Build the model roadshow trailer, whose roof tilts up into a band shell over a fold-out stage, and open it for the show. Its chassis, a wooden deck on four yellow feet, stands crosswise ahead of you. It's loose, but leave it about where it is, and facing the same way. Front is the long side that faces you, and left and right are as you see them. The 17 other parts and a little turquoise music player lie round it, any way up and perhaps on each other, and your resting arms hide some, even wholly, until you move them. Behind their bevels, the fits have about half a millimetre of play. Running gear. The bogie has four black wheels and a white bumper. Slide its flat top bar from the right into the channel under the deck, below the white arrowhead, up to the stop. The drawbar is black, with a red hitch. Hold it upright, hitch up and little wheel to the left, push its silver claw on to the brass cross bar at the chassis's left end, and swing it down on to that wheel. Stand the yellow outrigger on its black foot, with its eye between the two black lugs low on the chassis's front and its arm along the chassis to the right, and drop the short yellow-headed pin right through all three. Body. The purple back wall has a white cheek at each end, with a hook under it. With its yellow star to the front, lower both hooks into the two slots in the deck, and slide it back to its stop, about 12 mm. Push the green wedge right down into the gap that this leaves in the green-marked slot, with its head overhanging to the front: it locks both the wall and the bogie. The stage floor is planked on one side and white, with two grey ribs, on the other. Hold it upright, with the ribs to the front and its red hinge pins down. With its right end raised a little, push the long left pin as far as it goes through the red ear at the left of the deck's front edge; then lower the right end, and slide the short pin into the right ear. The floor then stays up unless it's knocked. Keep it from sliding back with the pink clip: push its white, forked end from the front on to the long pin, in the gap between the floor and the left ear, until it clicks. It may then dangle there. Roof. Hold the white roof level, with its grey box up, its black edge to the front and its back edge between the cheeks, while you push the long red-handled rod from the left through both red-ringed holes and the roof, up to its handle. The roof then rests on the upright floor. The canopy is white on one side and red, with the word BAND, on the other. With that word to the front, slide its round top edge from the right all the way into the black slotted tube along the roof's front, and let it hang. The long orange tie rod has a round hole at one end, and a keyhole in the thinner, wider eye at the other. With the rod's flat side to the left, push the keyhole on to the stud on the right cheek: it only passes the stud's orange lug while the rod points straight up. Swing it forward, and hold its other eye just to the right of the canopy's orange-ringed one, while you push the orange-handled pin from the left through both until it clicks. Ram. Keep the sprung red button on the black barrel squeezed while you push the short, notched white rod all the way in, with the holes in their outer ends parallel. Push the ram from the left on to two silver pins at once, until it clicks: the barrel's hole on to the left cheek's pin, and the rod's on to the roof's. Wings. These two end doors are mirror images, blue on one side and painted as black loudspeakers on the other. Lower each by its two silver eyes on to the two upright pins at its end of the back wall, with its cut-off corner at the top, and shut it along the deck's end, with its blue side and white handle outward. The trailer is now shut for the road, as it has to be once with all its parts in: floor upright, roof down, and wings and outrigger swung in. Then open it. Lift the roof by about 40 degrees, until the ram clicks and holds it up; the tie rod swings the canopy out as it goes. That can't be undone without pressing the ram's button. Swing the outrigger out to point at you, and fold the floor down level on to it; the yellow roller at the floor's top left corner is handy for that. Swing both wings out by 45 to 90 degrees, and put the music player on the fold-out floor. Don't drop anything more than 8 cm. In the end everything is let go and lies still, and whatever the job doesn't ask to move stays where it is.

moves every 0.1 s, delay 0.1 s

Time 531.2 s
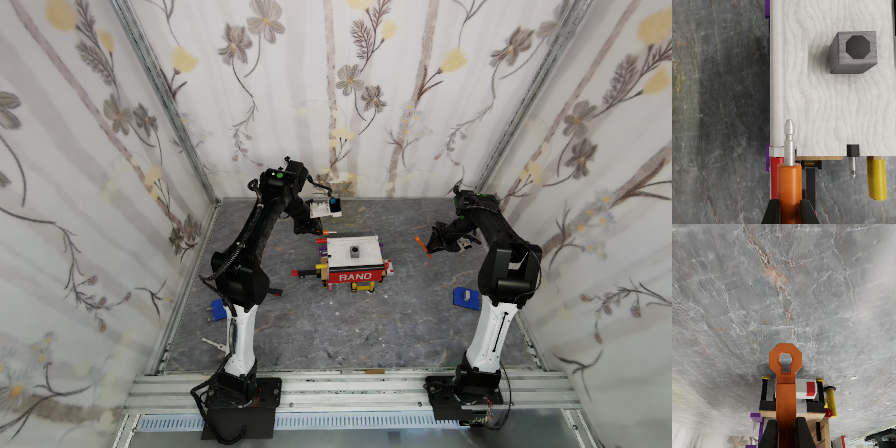C551 R577697381449586498510504401011 L491668375548588504506502400012

R412473508493500549490 L554510452498497499490
R420475508495500540490 L554522459500496498490
R442482508497502527490 L544529476502495498490
R461490506497502518490 L537529490503494497490
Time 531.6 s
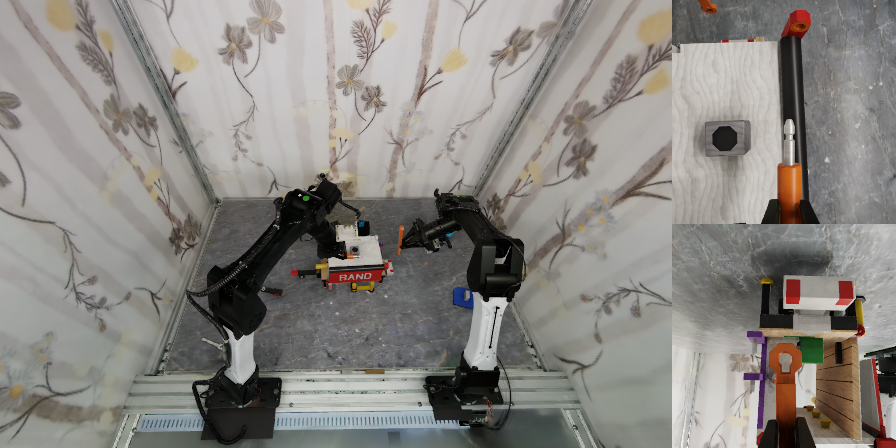C551 R553691382420560492512503401011 L509670353547588497502496400012

R480493506497503512490 L529520505505494497490
R490492506499502510490 L523514511505494497490
R493493505499502509490 L520507513505495497490
R494494503499501508490 L519507511504497498490
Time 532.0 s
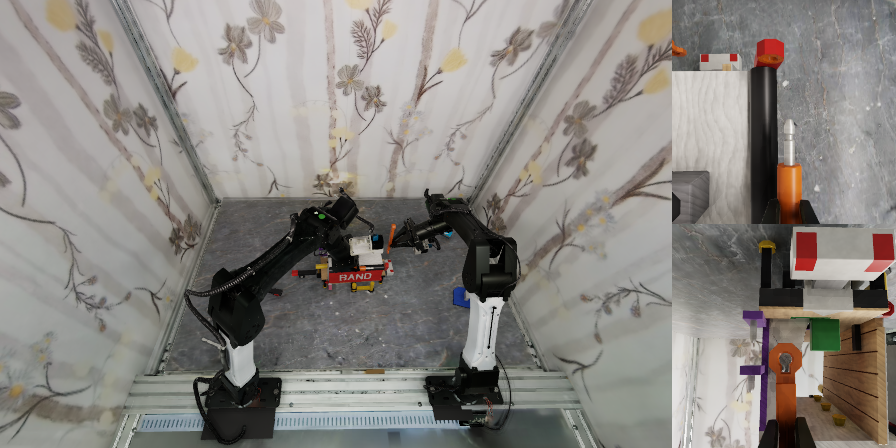C551 R546690383416554492510502401011 L518676350548588501506498400012

R495494502499501507490 L513508510502498499490
R495494501499501507490 L509509510
R495494501499500507490 L506509511
R495494501499500507490 L506509511
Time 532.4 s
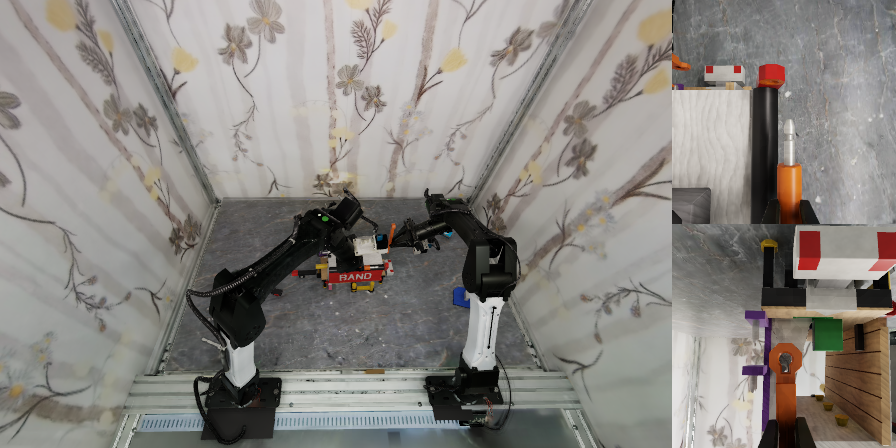C551 R546691383416554493510502401011 L520675350549587502507498400012

R495493502499500507490 L506509511
R495492502499500507490 L506509511
R495492502499500507490 L506509511
R495492502499500507490 L505508509
